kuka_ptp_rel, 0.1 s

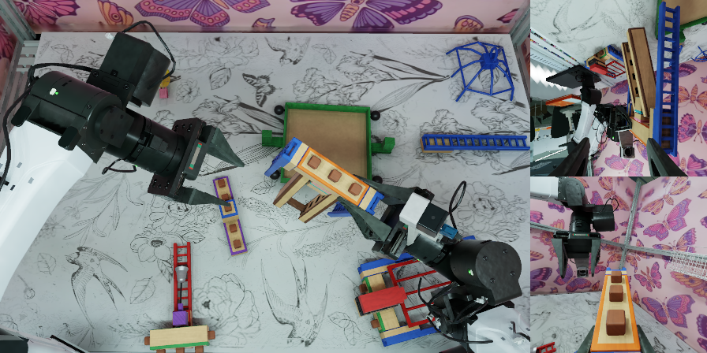R joints 18 57 11 65 -41 0, 234 -115 286, 48 84 26, 82 -54 20, 31. L joints -25 92 97 -77 46 -98, 245 53 295, -12 -74 -67, 92 -33 20, 54. Camera 3 2 866, 40 0 -92, 0 -100 0

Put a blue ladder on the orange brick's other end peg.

R: PTP_REL {A1 -1.25, A2 3.79, A3 1.54, A4 1.92, A5 0.16, A6 -0.12}
R: GRIP(0.0)
L: PTP_REL {A1 0.96, A2 1.06, A3 2.89, A4 -3.27, A5 -2.22, A6 3.30}
L: GRIP(55.4)
